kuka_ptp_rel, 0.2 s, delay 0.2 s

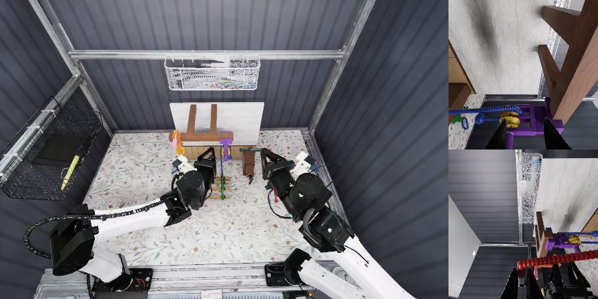R joints 40 39 54 -14 20 90, 245 -179 419, 94 33 1, 1 2 -100, 8. L joints -58 89 57 32 -44 -90, 334 -20 307, 97 -26 0, 0 0 100, 35. Camera -131 -53 891, 64 -2 -77, -2 -100 0

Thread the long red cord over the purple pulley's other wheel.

R: PTP_REL {A1 0.10, A2 -0.13, A3 -0.04, A4 -0.09, A5 0.10, A6 0.00}
R: GRIP(0.0)
L: GRIP(35.9)
